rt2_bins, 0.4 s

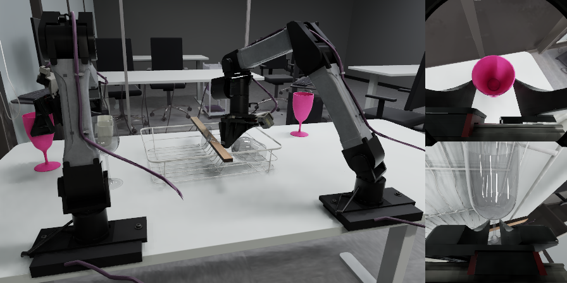R 274 -38 87, -34 10 -94, -93 -18 32, 23. L 419 498 132, 24 93 -27, 97 -24 4, 87. Camera -539 190 401, 92 -21 -34, -22 -98 0

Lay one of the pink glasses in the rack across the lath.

0 128 128 128 128 128 128 186 130 134 125 128 128 127 0
